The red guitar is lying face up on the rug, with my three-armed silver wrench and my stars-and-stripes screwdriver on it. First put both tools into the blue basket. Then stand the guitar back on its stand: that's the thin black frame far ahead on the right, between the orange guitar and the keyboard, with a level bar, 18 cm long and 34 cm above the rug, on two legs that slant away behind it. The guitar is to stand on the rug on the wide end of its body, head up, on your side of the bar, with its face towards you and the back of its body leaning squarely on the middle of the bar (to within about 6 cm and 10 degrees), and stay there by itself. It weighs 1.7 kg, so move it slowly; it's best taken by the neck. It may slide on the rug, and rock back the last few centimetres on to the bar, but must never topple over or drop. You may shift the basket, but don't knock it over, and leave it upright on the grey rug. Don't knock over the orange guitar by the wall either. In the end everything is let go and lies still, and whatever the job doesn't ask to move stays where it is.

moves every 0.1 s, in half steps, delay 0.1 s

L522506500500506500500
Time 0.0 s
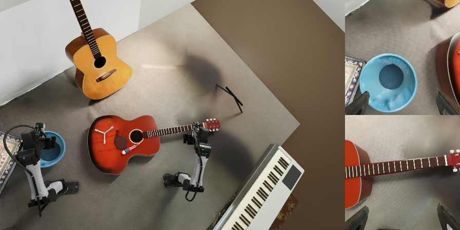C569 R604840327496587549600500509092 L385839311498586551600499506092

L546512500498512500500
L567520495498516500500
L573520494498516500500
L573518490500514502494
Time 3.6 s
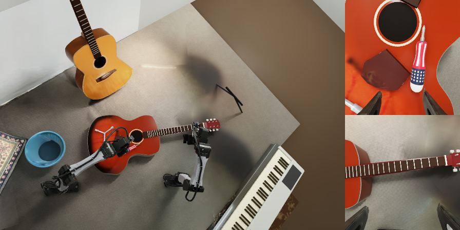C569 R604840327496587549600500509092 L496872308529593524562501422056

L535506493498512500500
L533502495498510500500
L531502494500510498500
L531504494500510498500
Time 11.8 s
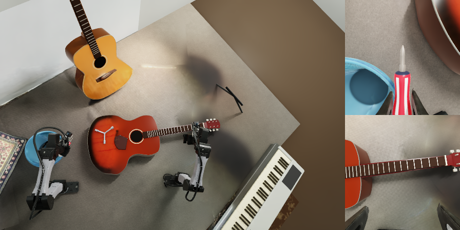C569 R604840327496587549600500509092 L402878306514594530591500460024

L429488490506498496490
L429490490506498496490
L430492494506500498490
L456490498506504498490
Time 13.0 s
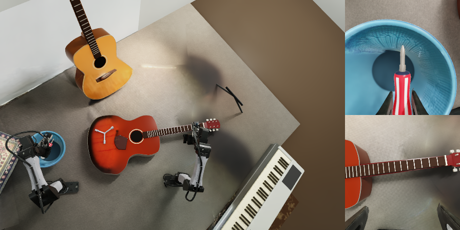C569 R604840327496587549600500509092 L377881303512595530595498469024

L479472508510500501490
L479472510510500501490
L479472510510500501490
L485474509508500499490
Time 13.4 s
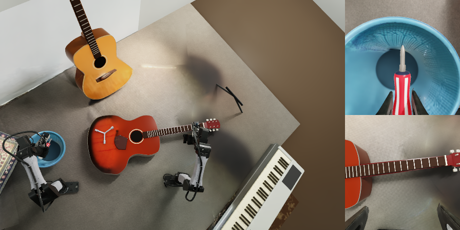C569 R604840327496587549600500509092 L374881303512594531595498470024

L491474507508500499490
L497474508510502501490
L497472508510502501490
L497472508510500501490
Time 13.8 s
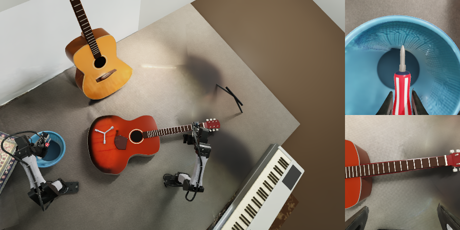C569 R604840327496587549600500509092 L373881303512594531595498470024

L497472508510500501490
L497476508508500501490
L500482504506500500490
L500488502
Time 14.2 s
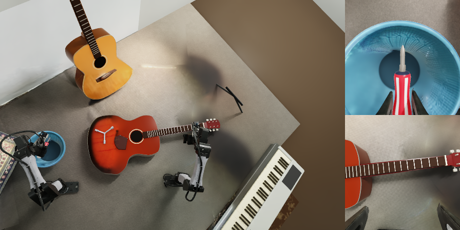C569 R604840327496587549600500509092 L372878304512594533595498470024

L500494500
L500494500
hold
hold
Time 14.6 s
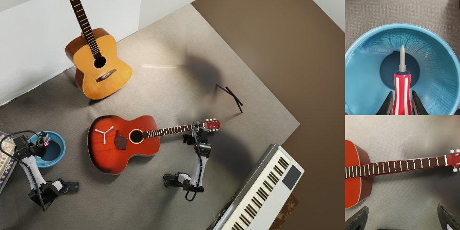C569 R604840327496587549600500509092 L373877304512593534595499470024

hold
hold
L498524498
L498546498
L500572494
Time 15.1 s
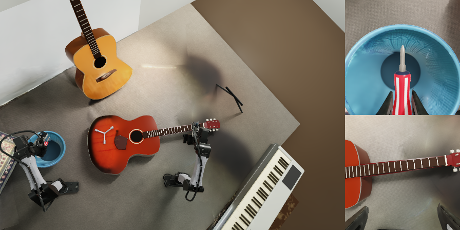C569 R604840327496587549600500509092 L371878305510592537595501470024

L507590489494500496490
L507592487494500496490
L507592487492500495490
L507568487492500495490
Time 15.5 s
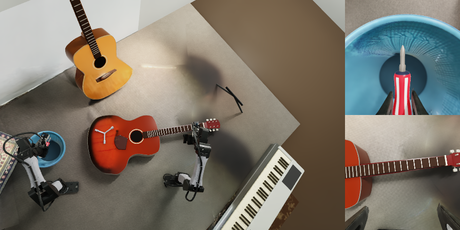C569 R604840327496587549600500509092 L371891305510592538595502470024

L509566485491500493490
L507570487492500495490
L507574485491500493490
L509562483489500493490
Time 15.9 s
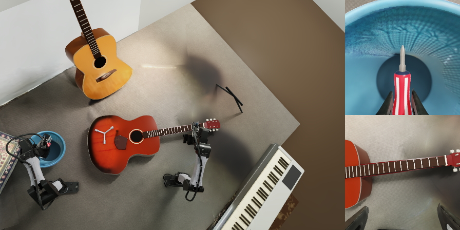C569 R604840327496587549600500509092 L371896305509592538595503470024

L509554485491500493490
L509552487492500495490
L511552485491500493490
L511550483491500493490
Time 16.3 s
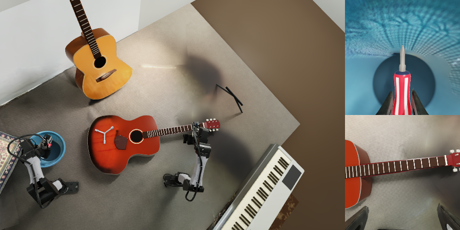C569 R604840327496587549600500509092 L371900305509592538596503471024

L509548485491500493490
L509548485491498493490
L511548485491500493490
L511542483492500495522
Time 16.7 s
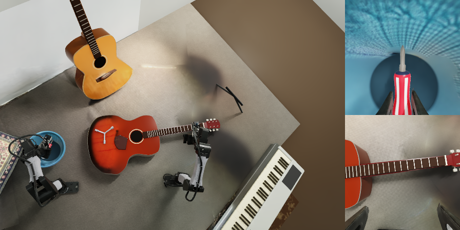C569 R604840327496587549600500509092 L370903305509592538596502471024

L511536483492500495522
L511532483493500493518
L511530483491500493500
L511530483490500495500
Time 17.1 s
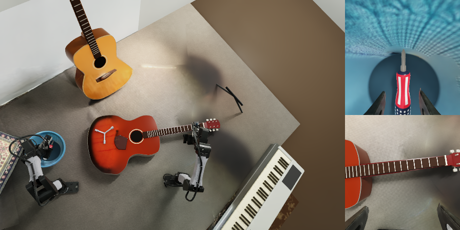C569 R604840327496587549600500509092 L370904305509592538596502471045

L511530483490500495500
L509526487492500495500
L507516493
L502508496
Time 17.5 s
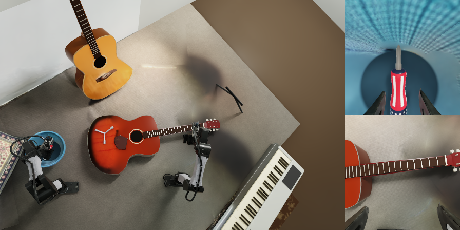C569 R604840327496587549600500509092 L372907303512593535596499471045

L502504498
hold
hold
L500474500
L500448500
